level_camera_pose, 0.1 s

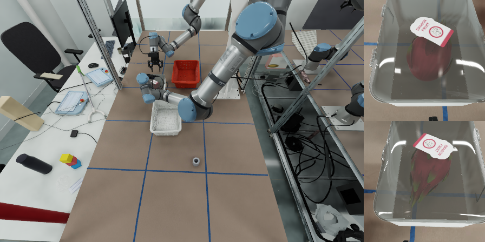R -264 916 1247, -1 89 -46, -100 0 3, 70. L -267 922 950, 0 89 45, 100 0 -2, 1. Camera 1022, -2 81 58, 100 2 0
R434729562499589454400500503070 L433730487500589545600500498001

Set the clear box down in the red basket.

R434731559499589455400500502070 L434732489501589546600500498000
